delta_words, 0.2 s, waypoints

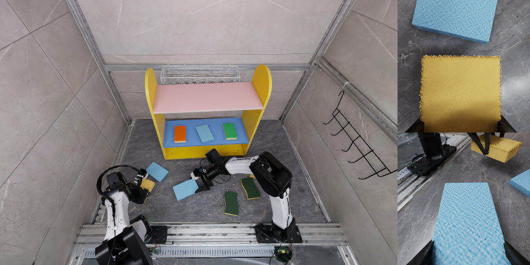R -23 834 338, -81 45 -38, -41 2 91, 69. L -287 830 300, 17 89 41, 94 -2 -35, 57. Camera 888, 0 77 64, 100 0 0

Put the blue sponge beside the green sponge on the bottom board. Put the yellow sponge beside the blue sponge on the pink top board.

R left 1 up 4 near 1 tipleft 1 close 2 L left 1 up 6 away 3 tipaway 1 tipleft 1 close 1
